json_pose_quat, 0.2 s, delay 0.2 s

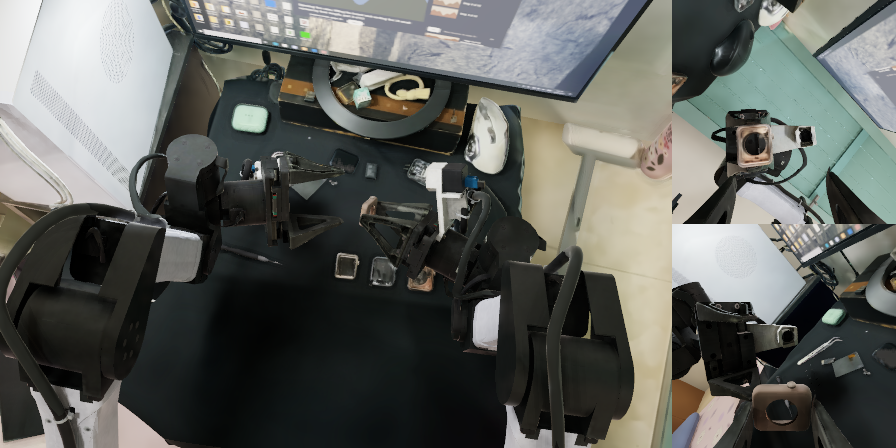R 428 -47 140, 40 91 -10, 63 -35 -69, 38. L 437 11 166, 26 -96 -14, 70 9 71, 64. Camera 173 -28 949, 28 4 -96, 13 -99 0
{"right": {"position": [0.428, -0.047, 0.140], "rotation": [0.551, -0.727, -0.146, -0.383], "gripper": 0.038}, "left": {"position": [0.437, 0.011, 0.166], "rotation": [0.636, 0.654, 0.374, -0.168], "gripper": 0.064}}

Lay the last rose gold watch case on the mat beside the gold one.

{"right": {"position": [0.419, -0.049, 0.149], "rotation": [0.566, -0.718, -0.155, -0.374], "gripper": 0.033}, "left": {"position": [0.431, 0.008, 0.154], "rotation": [0.625, 0.652, 0.386, -0.187]}}
